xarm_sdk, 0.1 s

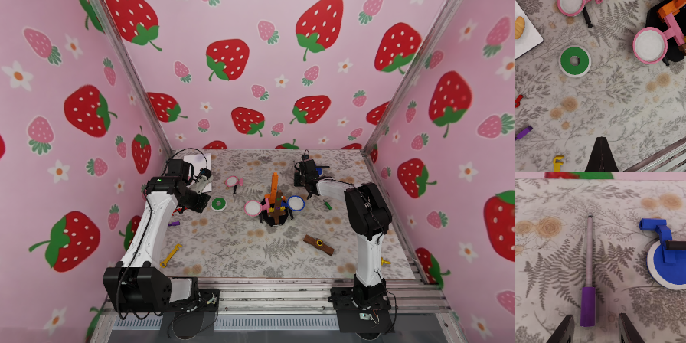R 523 -160 52, 72 0 -69, 0 -100 -1, 40. L 282 262 204, 31 -28 -91, -44 -89 12, 0. Camera -118 62 886, 63 0 -78, -1 -100 -1
right.set_servo_cartesian([523.3, -160.3, 51.9, -179.6, -46.2, -0.4])
right.set_gripper_position(351)
left.set_servo_cartesian([281.8, 261.8, 204.5, 172.6, -23.6, -23.4])
left.set_gripper_position(0)

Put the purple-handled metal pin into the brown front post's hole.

right.set_servo_cartesian([518.6, -151.3, 38.2, -179.7, -43.2, 0.2])
right.set_gripper_position(355)
left.set_servo_cartesian([286.9, 274.1, 204.5, 178.3, -26.7, -25.8])
